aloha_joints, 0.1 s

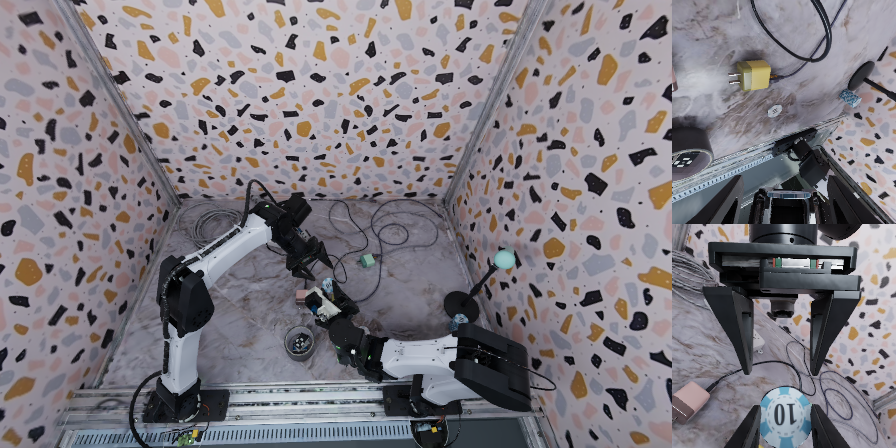R joints 69 74 20 45 53 -24, 238 -61 184, 96 25 -9, 25 -78 57, 38. L joints -36 119 111 -70 38 -52, 293 -37 184, -22 -60 -77, 26 -80 54, 63. Camera -135 -52 887, 65 -4 -76, -3 -100 3
[-0.636, 2.069, 1.945, -1.221, 0.667, -0.909, 0.65, 1.200, 1.285, 0.345, 0.789, 0.917, -0.412, 0.40]

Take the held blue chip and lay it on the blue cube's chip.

[-0.632, 2.056, 1.935, -1.226, 0.701, -0.902, 0.66, 1.202, 1.297, 0.363, 0.788, 0.926, -0.406, 0.35]
